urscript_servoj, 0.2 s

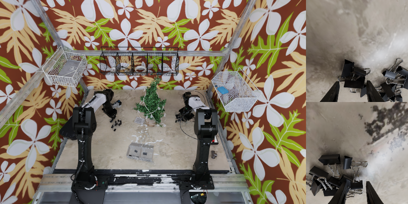R joints 0 126 98 -61 -1 54, 420 -298 23, -1 2 -100, -80 -60 -1, 30. L joints -4 134 111 -67 0 34, 450 271 23, -2 0 -100, -63 -77 1, 38. Camera -116 -51 891, 64 0 -77, 0 -100 0
servoj([0.0022, 2.2001, 1.7039, -1.0683, -0.0091, 0.9384]) # right
rq_move(170) # right
servoj([-0.0617, 2.3423, 1.9382, -1.1696, 0.0023, 0.5879]) # left
rq_move(147) # left

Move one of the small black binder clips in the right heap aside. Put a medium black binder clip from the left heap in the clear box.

servoj([0.0022, 2.2001, 1.7039, -1.0680, -0.0089, 0.9359]) # right
rq_move(168) # right
rq_move(145) # left
